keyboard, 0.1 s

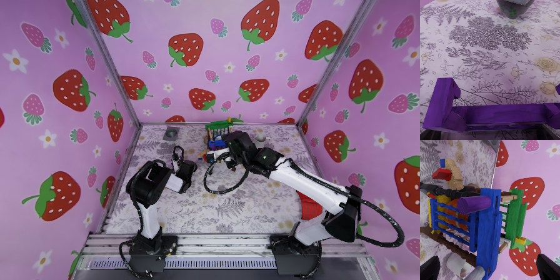R 66 589 454, -33 57 76, -18 -82 54, 93. L -196 864 512, -39 52 76, 90 4 44, 91. Camera 882, -1 77 64, 100 1 0

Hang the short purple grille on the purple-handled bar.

-
